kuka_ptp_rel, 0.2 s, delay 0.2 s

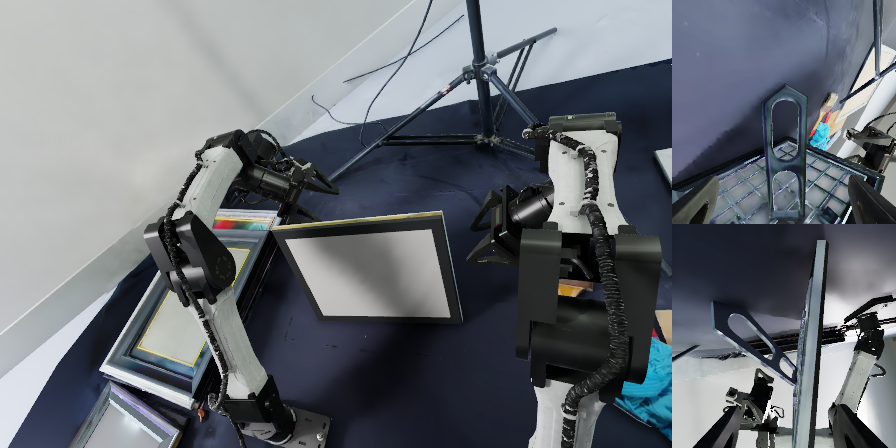R joints -3 116 97 -90 -51 80, 335 -121 172, -15 78 -60, -98 -5 19, 68. L joints 11 126 118 -90 45 -6, 415 191 173, 4 -71 -70, 33 -65 68, 93. Camera 2 -207 746, 48 47 -74, 25 -88 -39

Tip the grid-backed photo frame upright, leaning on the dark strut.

R: PTP_REL {A1 0.03, A2 0.14, A3 0.06, A4 -0.04, A5 0.00, A6 0.01}
R: GRIP(70.2)
L: GRIP(94.0)
